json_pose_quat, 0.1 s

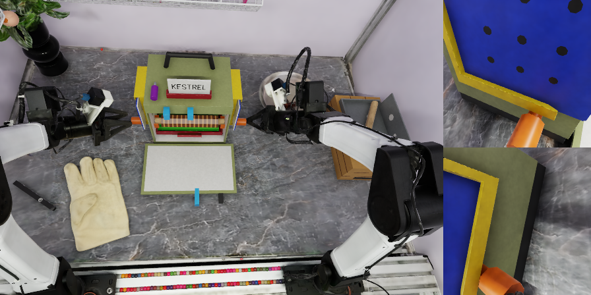R 417 -141 89, 38 71 -59, 19 -69 -70, 0. L 415 212 96, 40 -86 -32, -91 -42 0, 30. Camera 12 22 734, 44 -10 -89, -5 -99 9
{"right": {"position": [0.417, -0.141, 0.089], "rotation": [0.396, -0.893, -0.010, -0.215], "gripper": 0.000}, "left": {"position": [0.415, 0.212, 0.096], "rotation": [0.314, 0.687, -0.437, 0.489], "gripper": 0.030}}

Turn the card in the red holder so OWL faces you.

{"right": {"position": [0.418, -0.166, 0.088], "rotation": [0.376, -0.901, 0.008, -0.215]}, "left": {"position": [0.416, 0.220, 0.132], "rotation": [0.323, 0.692, -0.439, 0.473]}}
